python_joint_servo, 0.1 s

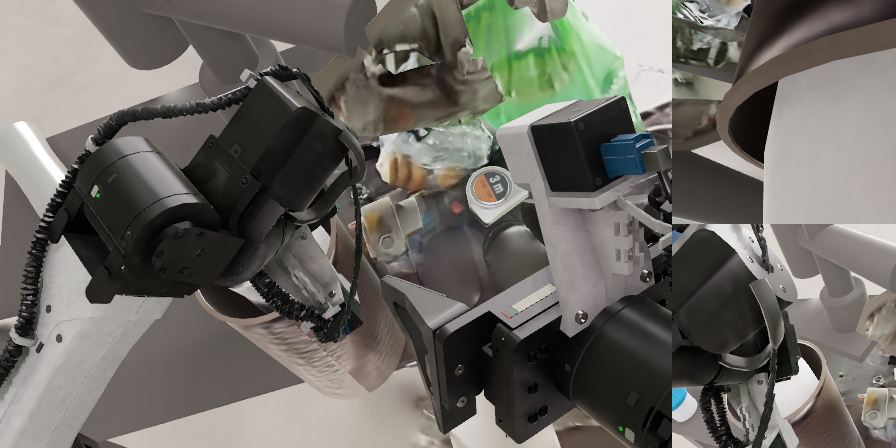R joints -6 62 110 -76 -53 -1, 180 -107 484, 61 74 -28, 65 -67 -37, 94. L joints -41 95 121 -96 -33 107, 297 88 332, 58 22 -79, -55 81 -18, 12. Camera 19 -172 846, 42 34 -84, 16 -94 -30
right.servo_j([-0.104, 1.076, 1.921, -1.333, -0.934, -0.009])
right.gripper.move(0.094)
left.servo_j([-0.718, 1.666, 2.119, -1.671, -0.579, 1.871])
left.gripper.move(0.012)

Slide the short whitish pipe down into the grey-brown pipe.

left.servo_j([-0.698, 1.711, 2.048, -1.678, -0.585, 1.701])
left.gripper.move(0.000)
